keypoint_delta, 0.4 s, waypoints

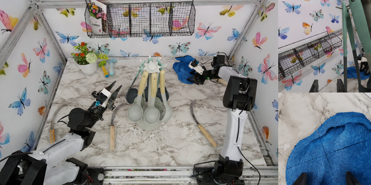R 309 816 680, -66 62 42, 49 -6 87, 54. L -102 530 400, 61 -33 72, 79 38 -49, 22. Camera 835, -2 83 56, 100 2 0

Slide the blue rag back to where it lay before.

R501500496496500489500505497 L500500500504502498496498502
